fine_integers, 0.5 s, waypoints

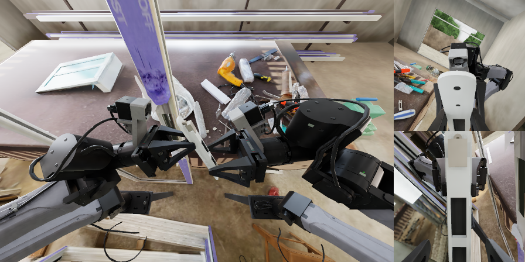R 120 -24 302, -11 98 -17, 87 2 -49, 65. L 142 29 341, 14 -96 22, -89 -2 46, 27. Camera 57 9 552, 46 2 -89, 3 -100 -1
12006,-2436,30151,-14956,-9849,-6819,6531,14211,2949,34084,12684,-6388,10201,2713

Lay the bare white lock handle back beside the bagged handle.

12456,-2192,30333,-14988,-9757,-7189,6450,14209,2951,34092,12674,-6389,10207,0
